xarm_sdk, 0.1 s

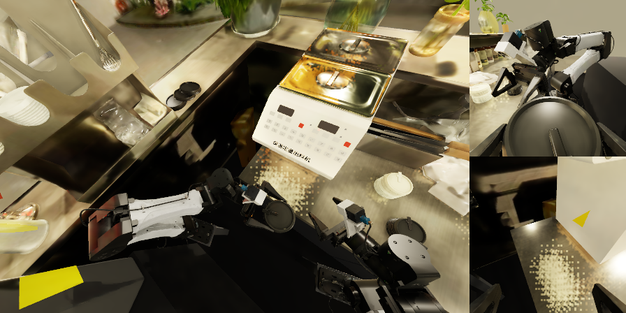R 201 -158 191, 64 67 -38, 71 -70 -5, 94. L 135 -17 243, -20 -98 -1, -98 20 2, 90. Camera 68 12 728, 39 27 -88, 31 -94 -15
right.set_servo_cartesian([200.9, -157.9, 190.7, -172.0, -67.7, 38.1])
right.set_gripper_position(846)
left.set_servo_cartesian([134.5, -16.5, 242.6, 118.6, -88.4, -40.3])
left.set_gripper_position(807)

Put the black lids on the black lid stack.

right.set_servo_cartesian([149.2, -132.0, 212.4, -174.9, -67.6, 59.2])
right.set_gripper_position(850)
left.set_servo_cartesian([134.5, -16.4, 242.5, 118.5, -88.4, -40.2])
left.set_gripper_position(769)
